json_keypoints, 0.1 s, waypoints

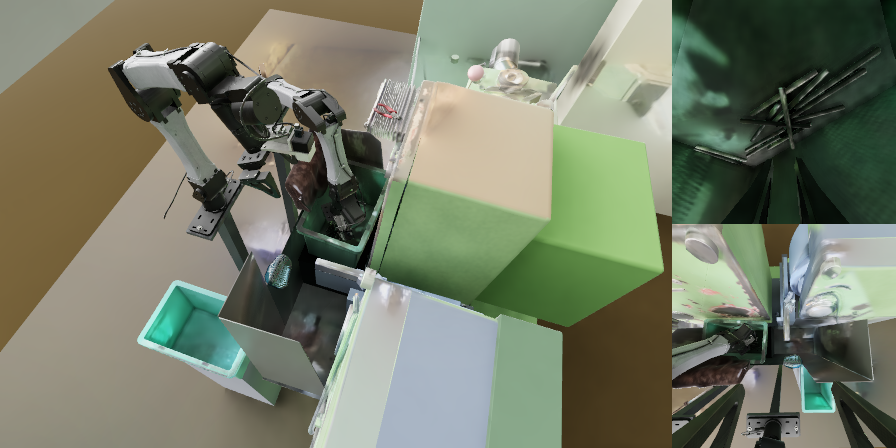R 276 -261 605, 47 -1 -88, -1 -100 1, 92. L 296 3 68, -16 15 -98, -75 -66 2, 24. Camera 534 -695 1200, -17 50 -85, 95 31 -1
{"right": {"points": [220.1, -259.5, 711.5, 276.5, -205.1, 604.7, 275.9, -317.1, 606.1]}, "left": {"points": [314.4, -14.6, 185.0, 278.8, -11.7, 68.3, 312.3, 17.4, 67.2]}}

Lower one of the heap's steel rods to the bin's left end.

{"left": {"points": [317.3, -11.2, 162.9, 278.0, -21.5, 47.8, 306.6, 13.4, 43.8]}}
